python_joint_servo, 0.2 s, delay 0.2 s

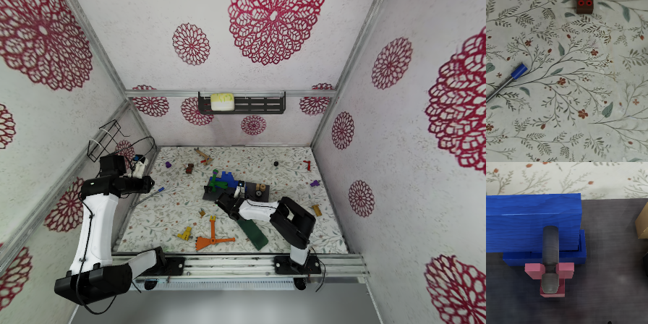R joints 56 104 60 -22 44 59, 310 -53 75, 75 -15 -64, -21 -98 -2, 43. L joints 15 66 78 -67 10 15, 275 344 271, 57 -4 -82, -7 -100 0, 24. Camera -118 -61 887, 64 -1 -77, -1 -100 0
right.servo_j([0.981, 1.812, 1.043, -0.392, 0.767, 1.037])
right.gripper.move(0.043)
left.servo_j([0.255, 1.147, 1.363, -1.171, 0.175, 0.257])
left.gripper.move(0.024)

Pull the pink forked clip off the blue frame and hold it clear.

right.servo_j([0.929, 1.903, 1.039, -0.243, 0.736, 0.962])
right.gripper.move(0.044)
left.gripper.move(0.023)
